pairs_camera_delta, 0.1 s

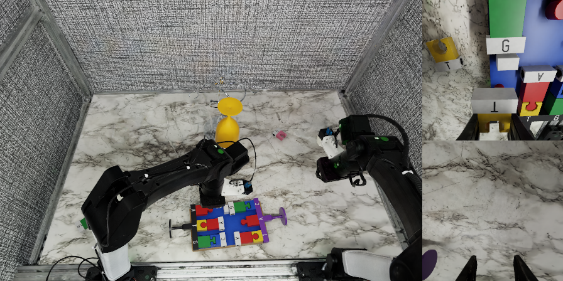R 346 99 782, -5 34 94, 98 -16 11, 40. L -2 185 787, -5 60 80, 10 80 -59, 30. Camera 844, 0 -57 -82

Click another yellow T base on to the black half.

R: position x=+0 y=+0 z=+0 grip=+1 | L: position x=+6 y=+6 z=-8 rotation rx=+2.0 ry=+0.3 rz=-1.2 grip=-30
